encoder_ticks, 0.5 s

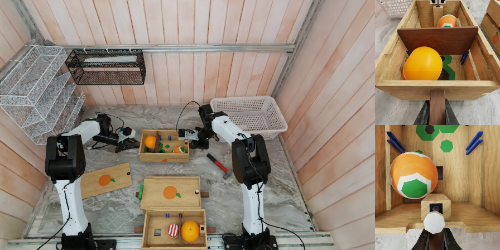R joints 18 122 97 -52 -24 -69, 416 -102 70, 7 45 -89, 100 -2 7, 16. L joints 2 128 95 -57 61 96, 423 170 75, 1 -87 -49, -100 3 -7, 16. Camera -119 -62 882, 63 -1 -77, -2 -100 0
2251,3434,3152,1454,1778,1261,16,2067,3505,3127,1396,2742,3142,16

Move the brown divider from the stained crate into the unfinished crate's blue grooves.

2250,3499,3212,1409,1773,1255,0,2069,3568,3156,1374,2754,3147,0
